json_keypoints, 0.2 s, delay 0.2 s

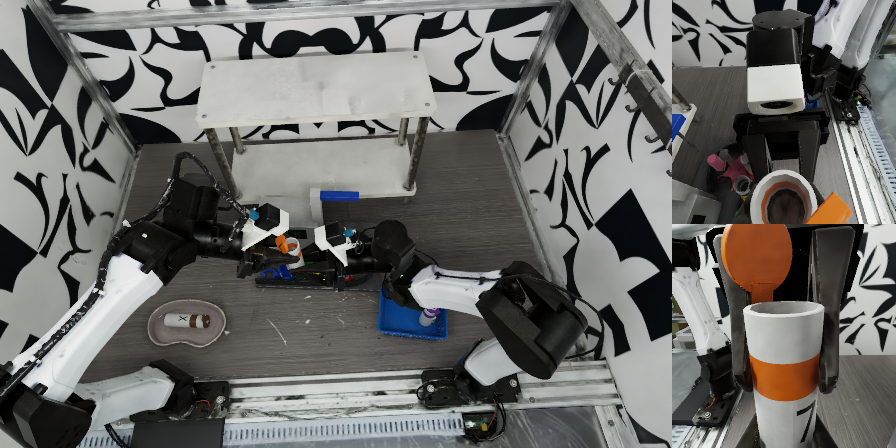R 194 41 252, -4 100 3, 100 4 -2, 30. L 194 42 303, 2 -90 -43, -100 -1 -4, 30. Camera -144 -34 933, 53 -1 -85, -5 -100 -2
{"right": {"points": [198.9, -78.6, 248.4, 169.2, 40.2, 252.7, 219.1, 42.2, 251.5]}, "left": {"points": [191.5, 150.5, 355.2, 169.2, 42.3, 302.3, 219.1, 42.6, 304.0]}}

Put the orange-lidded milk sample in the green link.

{"right": {"points": [199.8, -78.7, 249.2, 176.1, 40.4, 252.6, 214.2, 41.9, 251.3]}, "left": {"points": [191.2, 150.5, 355.3, 158.9, 42.1, 302.6, 227.3, 42.3, 304.8]}}
